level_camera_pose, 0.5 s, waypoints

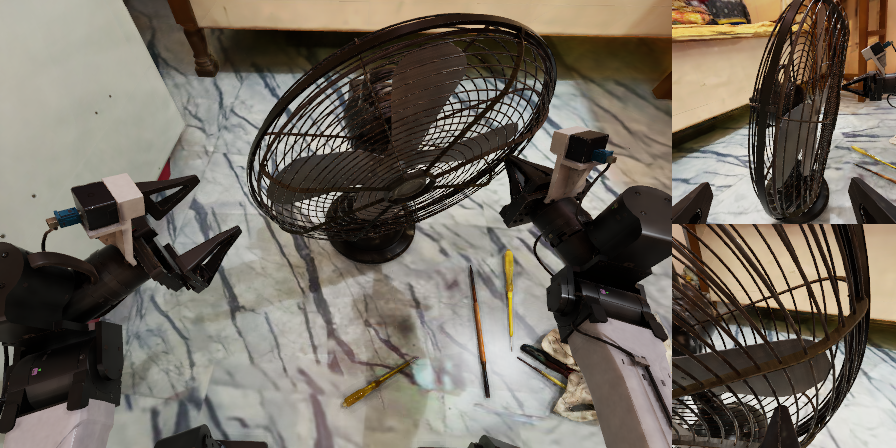R 264 375 342, -28 5 96, 96 2 28, 0. L -159 322 226, 75 -5 66, 67 12 -74, 91. Camera 715, -1 85 53, 100 2 0
R566594336472505596596502528000 L460581307575495566567512426091

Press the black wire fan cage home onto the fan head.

R572595324472506596596502528031 L466580316588498548548513413091
